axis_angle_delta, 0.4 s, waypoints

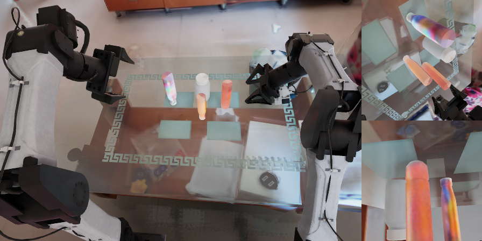R 482 -133 108, 5 73 -69, -99 11 5, 85. L 385 224 285, 45 -41 -79, 77 -28 58, 91. Camera -2 -1 700, 52 13 -84, 8 -99 -11

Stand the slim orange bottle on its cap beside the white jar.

right position: 0.3 -1.1 1.6; rotation: 0.24 -0.94 0.25 2.2; gripper: 8.6
left position: 0.0 0.0 0.0; gripper: 9.1
